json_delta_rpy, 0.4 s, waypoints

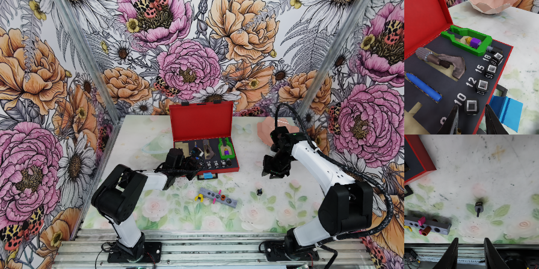R 263 -238 143, 0 18 -98, -27 -95 -18, 32. L 354 56 78, 51 -69 -51, -80 -59 1, 31. Camera -137 54 881, 65 -1 -76, -1 -100 1

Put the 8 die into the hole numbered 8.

{"right": {"position": {"x": -7.4, "y": -8.4, "z": -38.5}, "rotation": {"roll": 1.4, "pitch": 24.3, "yaw": -34.6}, "grip": 0.34}, "left": {"position": {"x": -0.4, "y": 0.5, "z": 7.3}, "rotation": {"roll": -0.3, "pitch": -0.1, "yaw": -0.8}}}
